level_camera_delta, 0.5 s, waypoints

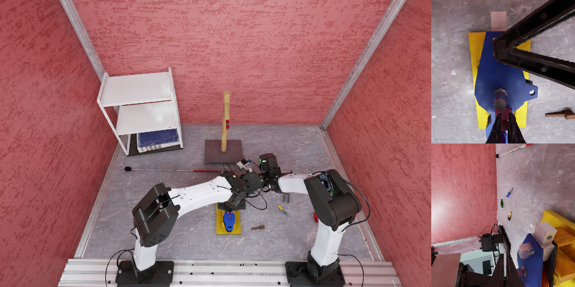R 73 797 417, -96 27 -9, 27 96 2, 2. L 64 809 340, 1 98 20, 100 0 -1, 7. Camera 901, 1 77 63, 100 -1 0

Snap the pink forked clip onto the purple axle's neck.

R499515500501499501499 L500500500499501500493
